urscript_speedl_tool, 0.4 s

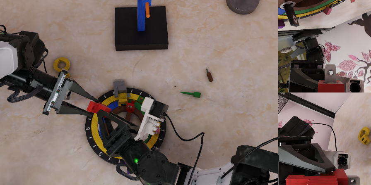R -71 695 233, -62 6 78, 36 91 22, 25. L -110 702 261, 88 38 -28, 42 -35 84, 28. Camera 845, 0 92 39, 100 0 0

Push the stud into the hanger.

speedl(in_tool([-0.003, 0.003, 0.000, 0.00, -0.04, -0.01]), a=5) # right
rq_move(215) # right
speedl(in_tool([-0.007, -0.006, -0.054, 0.03, -0.02, 0.01]), a=5) # left
rq_move(179) # left
